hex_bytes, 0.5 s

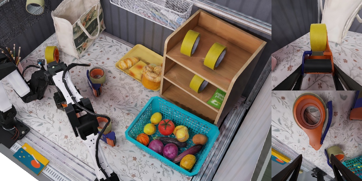R -305 1138 737, 5 100 -1, 92 -4 40, 71. L -467 1196 995, 2 30 95, 100 -1 -2, 60. Camera 1248, 0 81 59, 100 1 0

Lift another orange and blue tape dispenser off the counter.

8637F79AB7E88157FF33A80F7FB8008047FB80A1BE
